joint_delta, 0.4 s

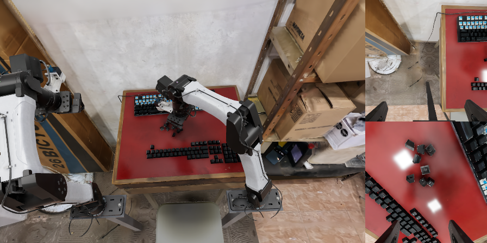R joints 44 119 108 -74 5 -16, 314 -28 120, 12 1 -99, 85 -51 10, 63. L joints 14 78 97 -84 5 11, 275 363 293, 43 1 -90, 4 -100 0, 95. Camera -164 -28 853, 54 -1 -84, -4 -100 -1

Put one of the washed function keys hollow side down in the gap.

R536666624472487398489
